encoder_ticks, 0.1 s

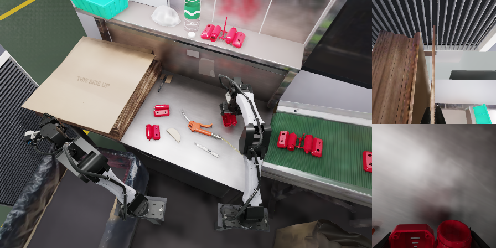R joints 8 142 134 -73 0 -1, 512 -156 64, 16 3 -99, 17 -99 0, 73. L joints 60 115 64 51 14 -90, 321 705 200, 69 73 0, 0 0 100, 4. Camera -106 35 962, 51 4 -86, 9 -100 2
2142,3666,3570,1221,2051,2034,73,2730,3360,2772,2631,2205,1024,4

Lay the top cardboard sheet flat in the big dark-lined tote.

2142,3666,3570,1221,2051,2034,60,2729,3362,2769,2636,2199,1022,0
